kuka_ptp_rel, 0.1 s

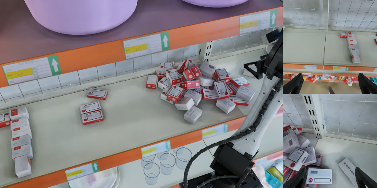R joints -62 115 74 -26 -60 -62, 323 -611 105, 86 24 -46, 24 -97 -4, 82. L joints -52 8 52 -89 -42 -37, 109 354 239, 85 0 -53, 2 -100 4, 93. Camera -244 3 737, 64 -22 -73, -33 -94 0

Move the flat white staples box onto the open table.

R: PTP_REL {A1 -0.67, A2 3.88, A3 3.68, A4 -1.29, A5 0.73, A6 -1.93}
R: GRIP(83.0)
